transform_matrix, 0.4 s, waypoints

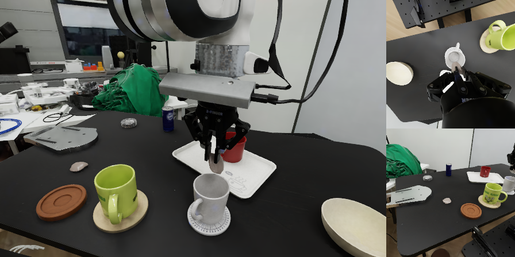R 374 -239 167, -2 0 -100, 27 96 -1, 18. Camera 33 -261 392, 89 17 -43, 20 -98 3
matrix: -0.962 0.271 -0.017 0.374 0.271 0.963 -0.001 -0.239 0.016 -0.005 -1.000 0.167; gripper: 0.018

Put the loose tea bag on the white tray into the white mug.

matrix: -0.967 0.256 -0.004 0.359 0.256 0.967 0.001 -0.243 0.004 0.000 -1.000 0.156; gripper: 0.000
